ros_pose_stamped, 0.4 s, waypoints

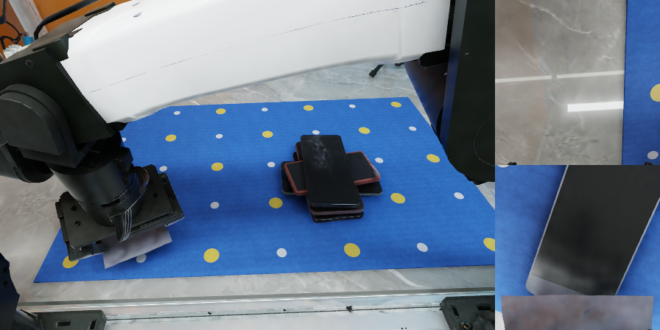R 118 179 58, 22 14 -97, 44 -90 -3, 78. L 285 371 107, 8 -1 -100, -7 -100 0, 77. Camera -108 26 392, 72 0 -70, -3 -100 -3
right_pose: {position: {x: 0.1177, y: 0.1792, z: 0.0583}, orientation: {x: -0.966, y: -0.222, z: -0.124, w: 0.042}}
right_gripper: {position: 0.0780}
left_pose: {position: {x: 0.2849, y: 0.3714, z: 0.1067}, orientation: {x: 0.999, y: -0.035, z: 0.039, w: 0.003}}
left_gripper: {position: 0.0771}

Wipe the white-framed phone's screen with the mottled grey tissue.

right_pose: {position: {x: 0.1234, y: 0.1854, z: 0.0589}, orientation: {x: -0.965, y: -0.207, z: -0.150, w: 0.051}}
right_gripper: {position: 0.0668}
left_pose: {position: {x: 0.2847, y: 0.3717, z: 0.1069}, orientation: {x: 0.999, y: -0.034, z: 0.039, w: 0.002}}
left_gripper: {position: 0.0759}
